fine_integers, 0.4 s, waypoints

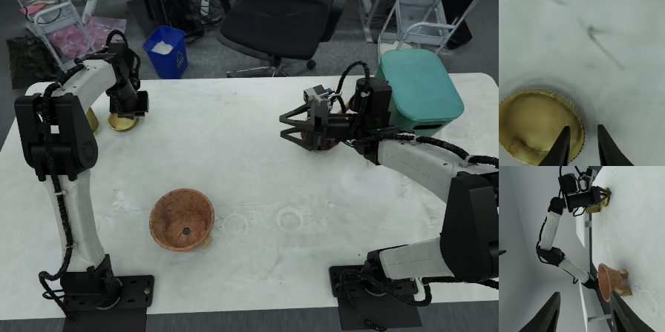R 312 -109 205, 15 98 -15, -4 -14 -99, 53. L 502 310 20, 18 8 -98, 8 -99 -7, 29. Camera -59 -8 728, 46 -3 -89, -4 -100 1
31198,-10937,20545,-17129,1449,-1010,5276,50195,31000,2022,-30493,-1144,-2875,2863

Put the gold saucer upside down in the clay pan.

31177,-10936,20533,-17131,1449,-1005,5164,50004,31020,1799,-30527,-1291,-2789,2952
